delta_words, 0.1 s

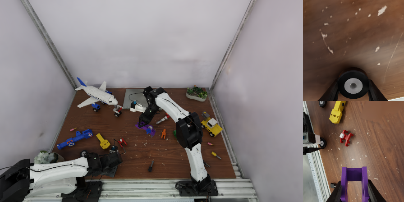R -56 752 435, -51 81 -28, 29 47 84, 36. L -222 882 221, 7 97 24, 96 0 -26, 47. Camera 896, 0 78 63, 100 -1 0

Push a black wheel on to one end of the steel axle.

R right 0 close 14 L right 1 up 3 tipaway 0 close 13
